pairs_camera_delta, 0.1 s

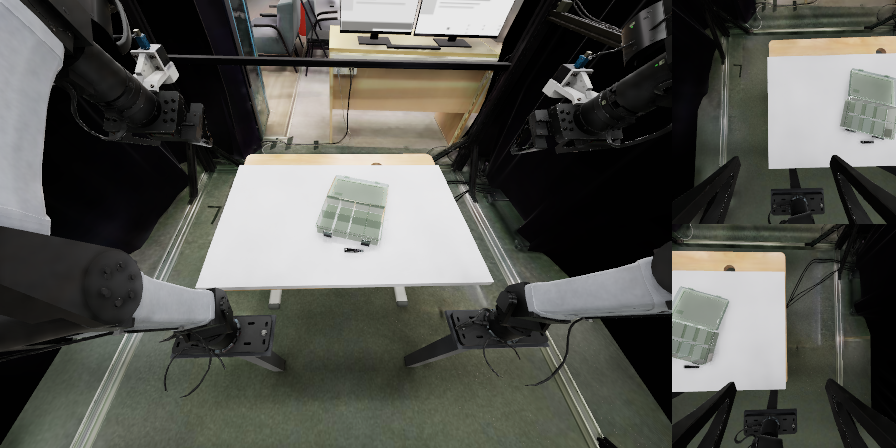R 417 -156 456, -3 18 98, 100 -2 4, 95. L -289 -157 417, -4 12 99, 100 1 3, 95. Camera 571, 2 -60 -80

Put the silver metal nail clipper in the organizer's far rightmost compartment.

R: position x=-4 y=+2 z=+1 rotation rx=+0.1 ry=+0.3 rz=-1.7
